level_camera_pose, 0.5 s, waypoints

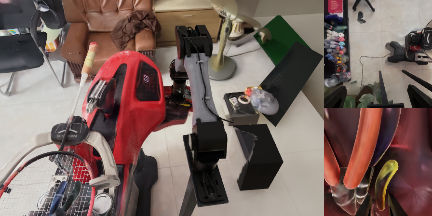R 82 807 689, 2 99 15, -19 15 -97, 26. L -90 268 -285, -44 90 -3, -10 -1 100, 92. Camera 1508, 0 78 63, 100 0 0
R520702422502599515481515403026 L478567179456590497490499600092

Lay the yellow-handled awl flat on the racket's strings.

R521702421502599515481515403010
